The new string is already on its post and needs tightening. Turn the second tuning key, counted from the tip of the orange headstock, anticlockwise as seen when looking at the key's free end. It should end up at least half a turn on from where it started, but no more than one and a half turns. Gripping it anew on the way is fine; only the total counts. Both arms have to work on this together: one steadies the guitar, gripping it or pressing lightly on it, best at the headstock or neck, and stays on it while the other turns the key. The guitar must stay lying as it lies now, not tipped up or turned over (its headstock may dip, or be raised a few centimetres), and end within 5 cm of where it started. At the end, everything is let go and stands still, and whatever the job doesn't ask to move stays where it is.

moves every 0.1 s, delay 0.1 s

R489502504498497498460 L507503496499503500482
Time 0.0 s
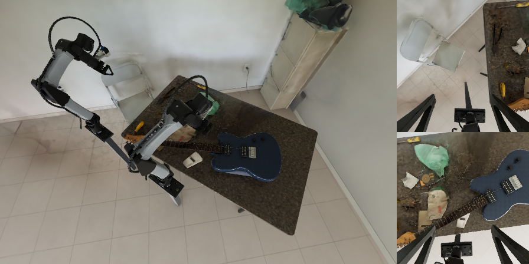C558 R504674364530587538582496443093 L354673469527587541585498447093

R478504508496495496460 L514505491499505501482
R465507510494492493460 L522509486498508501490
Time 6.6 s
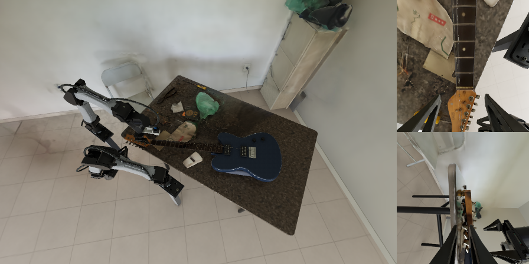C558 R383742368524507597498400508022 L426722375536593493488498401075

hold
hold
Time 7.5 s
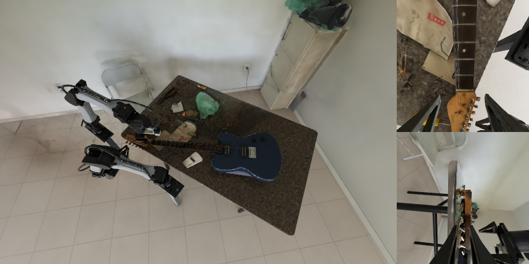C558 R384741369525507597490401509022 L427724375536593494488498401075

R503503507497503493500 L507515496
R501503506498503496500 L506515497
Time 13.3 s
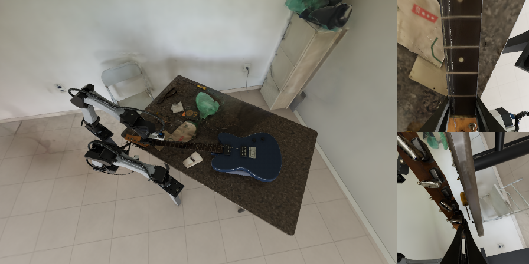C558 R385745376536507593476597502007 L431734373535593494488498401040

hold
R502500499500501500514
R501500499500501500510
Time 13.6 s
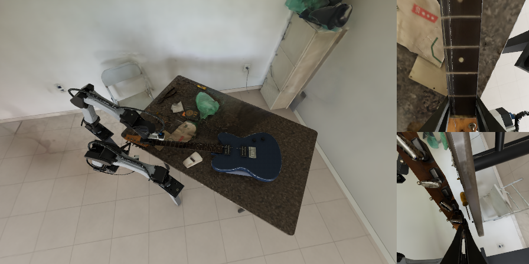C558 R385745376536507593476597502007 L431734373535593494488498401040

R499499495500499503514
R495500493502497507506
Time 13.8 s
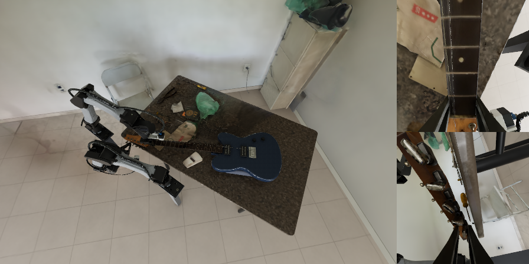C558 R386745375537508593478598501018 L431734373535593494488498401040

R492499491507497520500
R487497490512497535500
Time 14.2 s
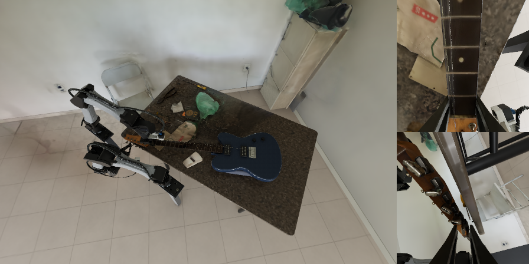C558 R386746373535508593464593505022 L431734373535593494488498401040

R492496497526503579500
R492496499528504585500
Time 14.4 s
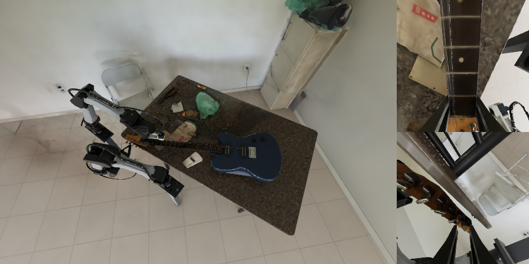C558 R385745372534508594439578515022 L431734373535593494488498401040

R492496499529504589500
R491495499529504590500
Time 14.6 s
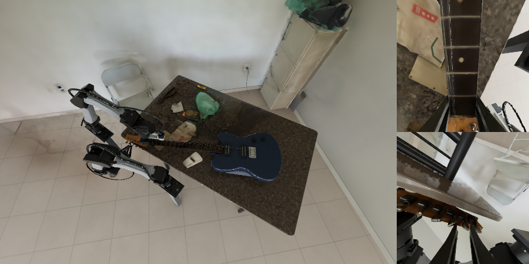C558 R385745372533509594416548525022 L431734373535593494488498401040

R491495499530504591500
R491496499530504592500
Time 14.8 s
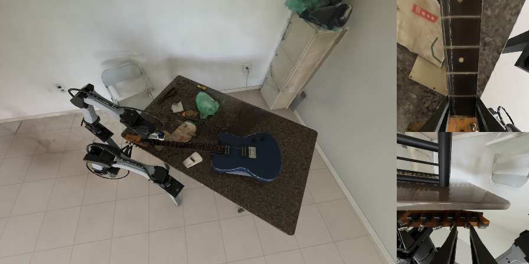C558 R386744372532509594406510532022 L431734373535593494488498401040

R490496500531504594500
R490496500531504594500
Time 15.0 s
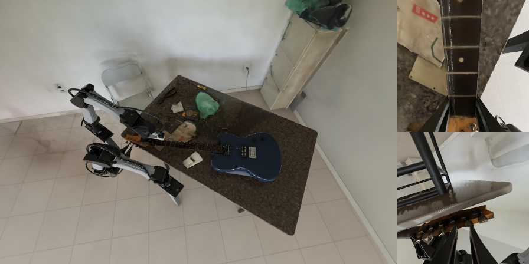C558 R386744372532508594411468533022 L431734373535593494488498401040

R491496501530504593500
R491496502530505592500
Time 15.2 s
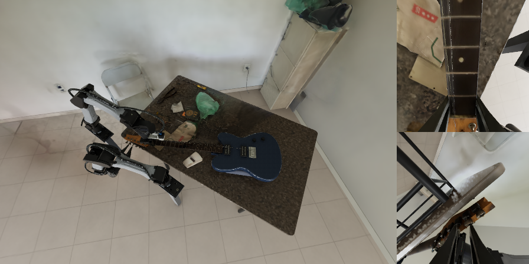C558 R387743372531508595432432528022 L431734373535593494488498401040

R492496504528505584500
R492496506526505576500
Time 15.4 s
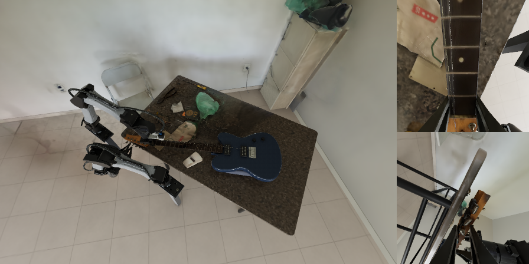C558 R387743372531507595462409519022 L431734373535593494488498401040

R493497509520505558500
R493497511515505543500
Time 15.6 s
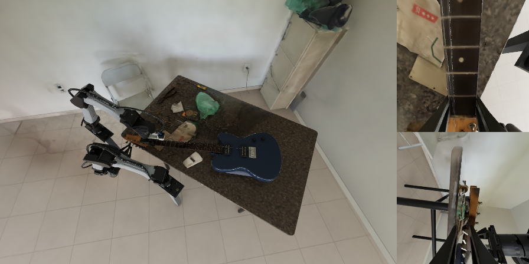C558 R388743371531507595493401509022 L431734373535593494488498401040

R495498512510504528500
R495499511507503520500
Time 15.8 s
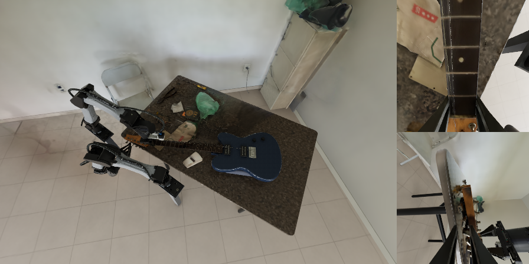C558 R388742373533506594509401504022 L431734373535593494488498401040

R494500508505501514500
R492500505504500511500
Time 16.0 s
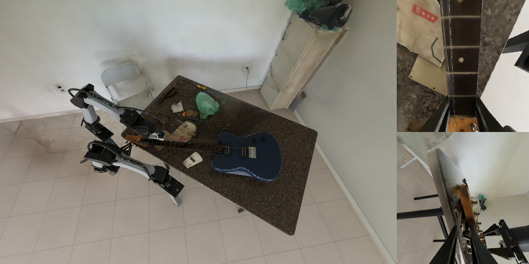C558 R389742374534506594514401502022 L431734373535593494488498401040

R491500504504500511500
R491500504504499511500
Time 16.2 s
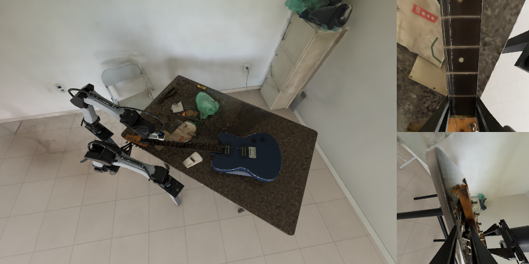C558 R389742374535506594515401501022 L431734373535593494488498401040

R492500504504499510500
R492500503504499510500
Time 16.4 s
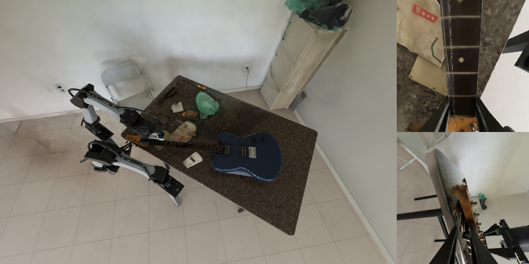C558 R389742374535507594516401501022 L431734373535593494488498401040

R492500503504499509500
R493500503503499507500
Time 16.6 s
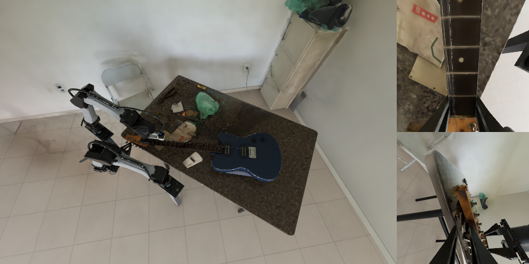C558 R388742374535507594519402500022 L431734373535593494488498401040

R496501502502499504500
R498501502
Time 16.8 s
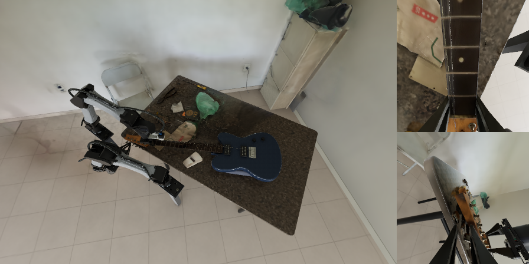C558 R387742375535507594523403499022 L431734373535593494488498401040

hold
hold
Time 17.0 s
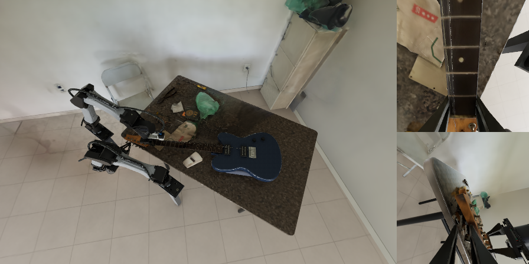C558 R387742375534507594524403498022 L431734373535593494488498401040

hold
hold
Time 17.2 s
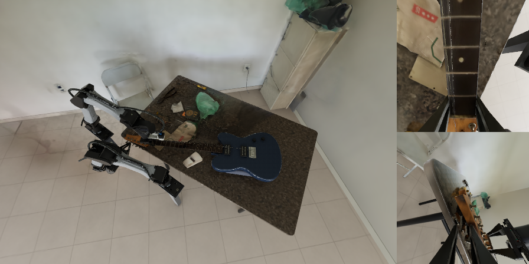C558 R387742375534506594524403498022 L431734373535593494488498401040

hold
hold
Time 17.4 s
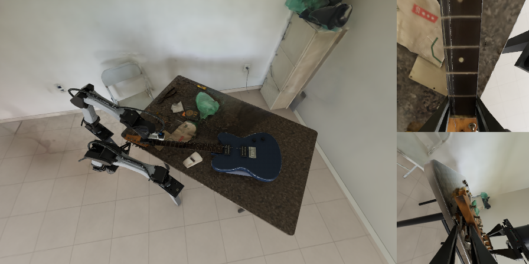C558 R387742375534506594524403498022 L431734373535593494488498401040

R501501499500500499478
R501501500500500499478
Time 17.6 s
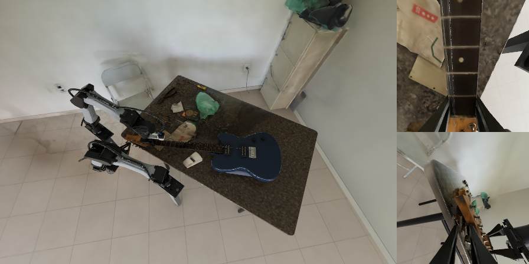C558 R387742375534506594524403498015 L431734373535593494488498401040

R501501500500500499493
R501500500500500499495
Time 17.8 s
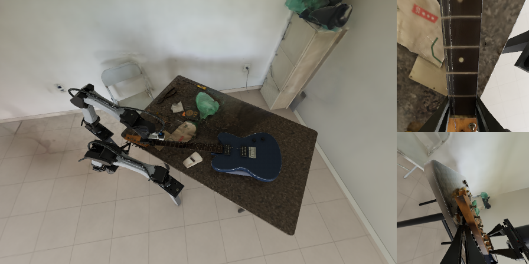C558 R387742375533506594525403498007 L431734373535593494488498401040

R501500499500500499495
R501500499499500498495
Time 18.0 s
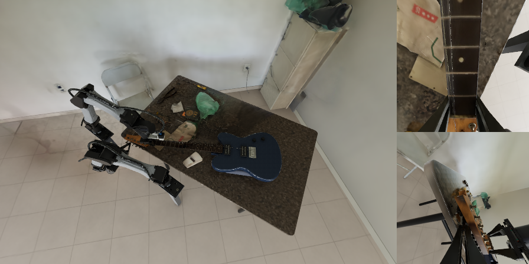C558 R387742375533506594525403497007 L431734373535593494488498401040

R501500500494499485495
R501500500489498472495
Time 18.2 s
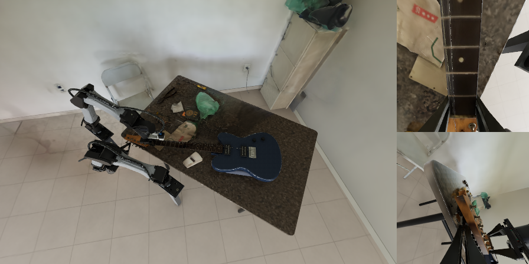C558 R387742375533506594524403498007 L431734373535593494488498401040

R501500499484497456495
R501500499480496446495
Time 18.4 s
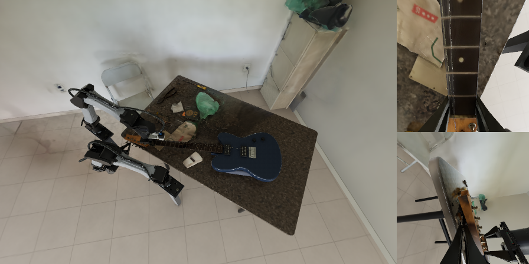C558 R387742375533506594512401503007 L431734373535593494488498401040

R501500499477496438495
R501500499475495433495
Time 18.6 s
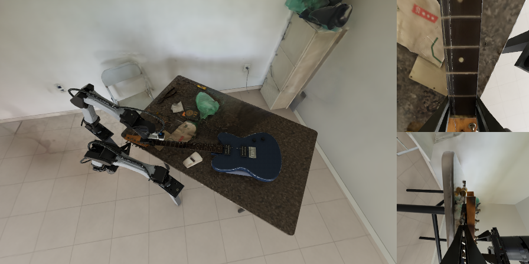C558 R386742375533507594488401511007 L431734373535593494488498401040

R501500500476496438495
R501499500479496445495
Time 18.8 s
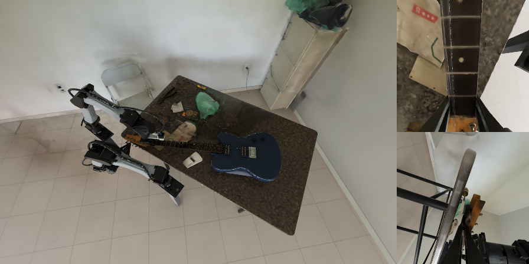C558 R386742375533507594459411521006 L431734373535593494488498401040

R501499499485497462495
R501499500491498477495
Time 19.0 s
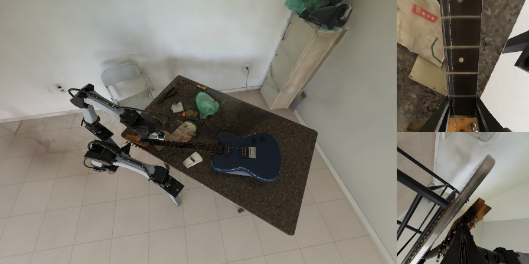C558 R385742376534508594438427528006 L431734373535593494488498401040

R501499500495499488495
R501499500497500494495
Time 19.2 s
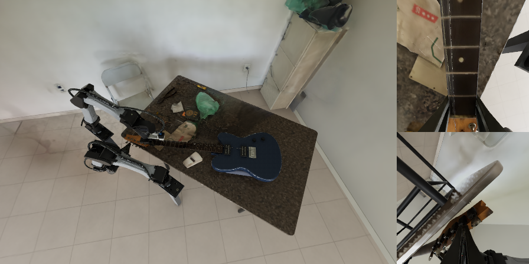C558 R385743376534508594429436531006 L431734373535593494488498401040

hold
hold
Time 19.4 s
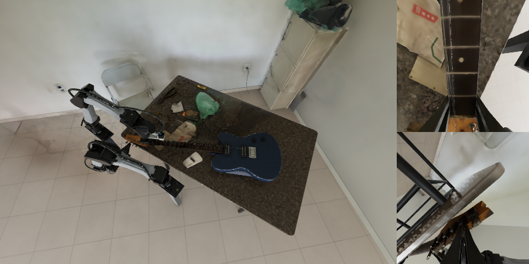C558 R385743376534508594427439531006 L431734373535593494488498401040

hold
hold
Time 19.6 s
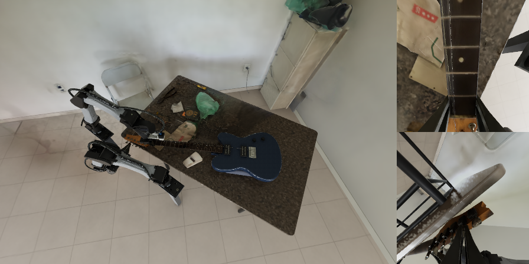C558 R385743376533508594426441531006 L431734373535593494488498401040

R501499499500501503495
R501499499500501503495
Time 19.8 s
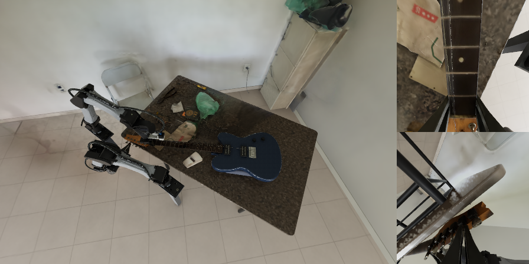C558 R385743376533508594425441531006 L431734373535593494488498401040

R501499499500501503495
hold
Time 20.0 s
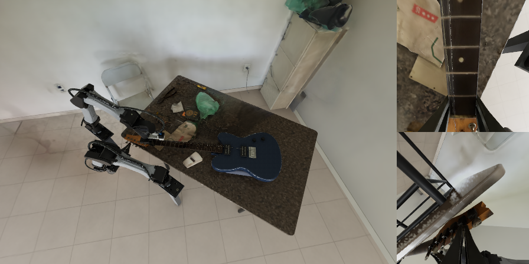C558 R385743376533508594426440531006 L431734373535593494488498401040

hold
hold
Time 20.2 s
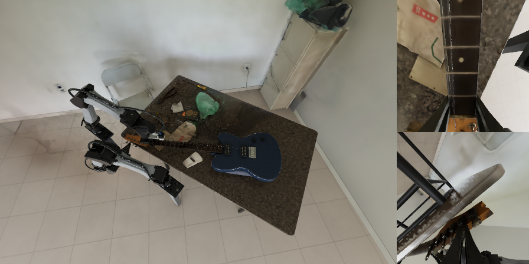C558 R385743376533508594426440530006 L431734373535593494488498401040

hold
R500499499500501501514 L500500500500500500531
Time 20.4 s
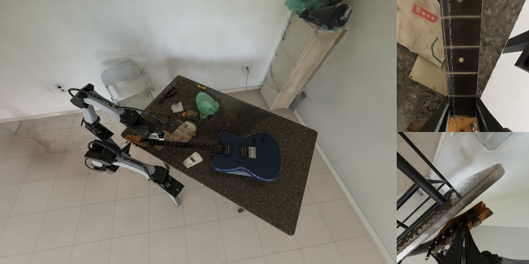C558 R385743376532508594426440530006 L431734373535593494488498401040

R500499499500501501511 L500499500500500500531
R498498496501499502508 L501498500500500499519
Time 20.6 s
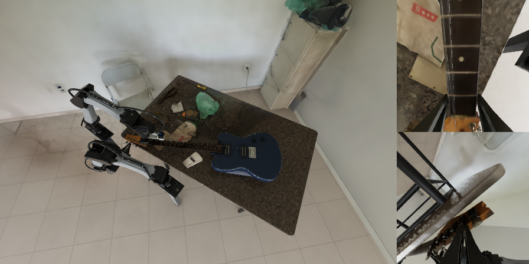C558 R386743376533508594427439531012 L430734374535594494488498401060

R495497494502497503500 L502497500
R493496489502495505500 L500489500
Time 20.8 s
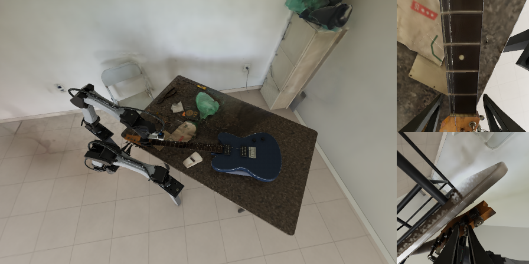C558 R386743375534509594429438532016 L430734374534594494488498401070

R492495484503493506500 L497483500
R490495482504492508500 L495476500
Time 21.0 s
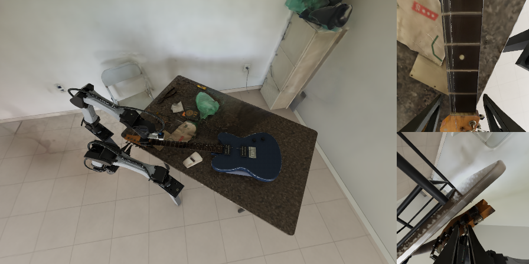C558 R386742374533509594430436531016 L430733374534594495488499401070

R490496485504493509500 L494475500
R493496488504494508500 L493479500
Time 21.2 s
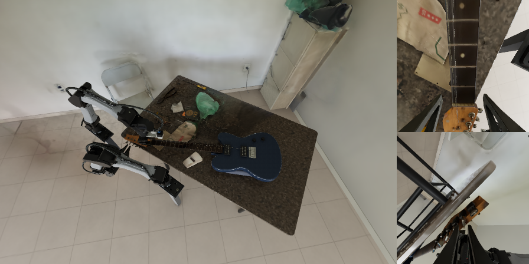C558 R384742371530509595432432528016 L429729374536593494488498401070

R495496491503495507500 L492485500
R494496492503495506500 L493490500
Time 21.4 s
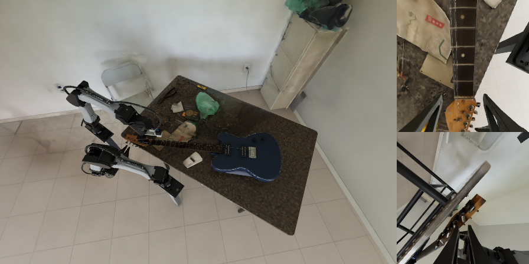C558 R384741370528509596435429526016 L428725374537593494488498401070

R494497493503495505500 L494492499
R494498493503495505500 L496491499
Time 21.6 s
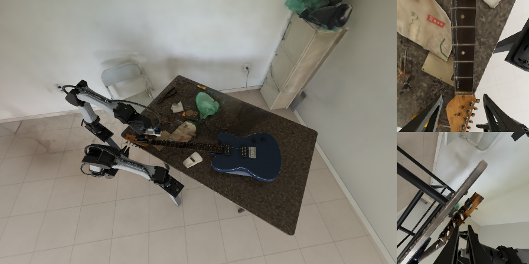C558 R384740369527509596437427525016 L427724374536593494488498401070

R494498493503495504500 L496490499
R494497493503495504500 L497490498
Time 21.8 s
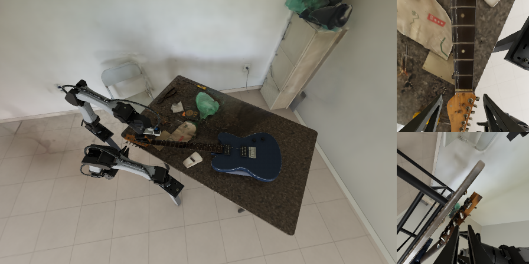C558 R384740368526509596438425524016 L427722375535593494488499401070

R493496494503495504500 L497491499
R495496495502496502500 L498494498
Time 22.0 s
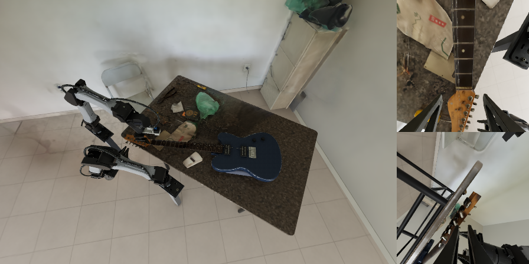C558 R383740367525509596441423522016 L426721375536593494488499401070

R496497497502496500500 L499496498
R496497497501497499500 L500498498
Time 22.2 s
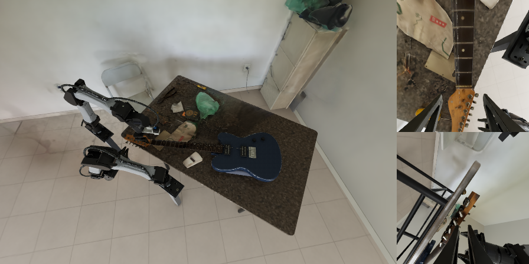C558 R383740367524509597442421522016 L426720375535593494488499401070

R496498497501497498500 L500499498
R496498497501497498500 L501499498
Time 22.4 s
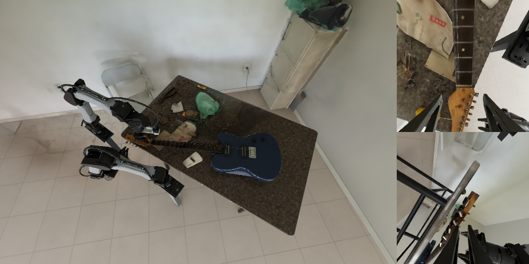C558 R383740367524509597443421522016 L426720375535593495488499401070

R497498498501497498500 L501499498
R497499499501497498500 L501499498
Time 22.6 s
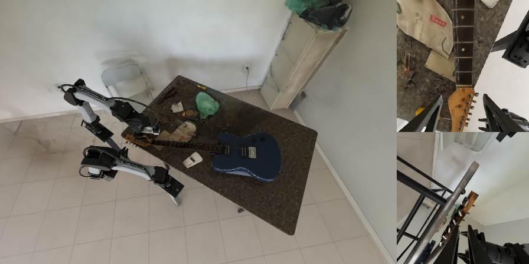C558 R383740366523509597442421521016 L425720375535593494488499401070

R498499500501498498500 L501499498
R498499501 L501499499
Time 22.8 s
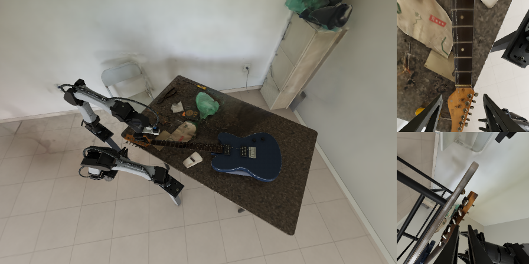C558 R383740366523509597442421521016 L425720374535593494488499401070

hold
hold
